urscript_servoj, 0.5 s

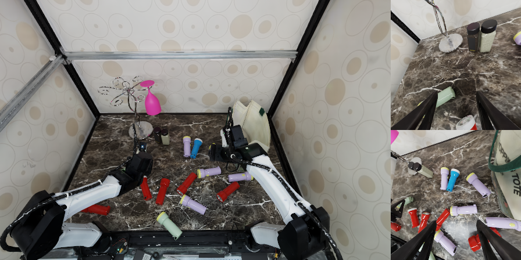R joints 20 74 65 -46 -6 24, 308 -168 198, 50 31 -81, 6 -94 -33, 72. L joints -37 78 38 -7 -37 -12, 329 189 116, 79 16 -59, -1 -96 -28, 69. Camera -120 -59 878, 64 -2 -77, -1 -100 1
servoj([0.3527, 1.2847, 1.1372, -0.8007, -0.1103, 0.4123]) # right
rq_move(60) # right
servoj([-0.6505, 1.3539, 0.6677, -0.1142, -0.6394, -0.2091]) # left
rq_move(70) # left

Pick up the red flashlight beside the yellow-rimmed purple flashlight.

servoj([0.2750, 1.3705, 1.3619, -0.9773, -0.3202, 0.3780]) # right
rq_move(63) # right
servoj([-0.8128, 1.6133, 1.1065, -0.7500, -0.5154, -0.4022]) # left
rq_move(71) # left
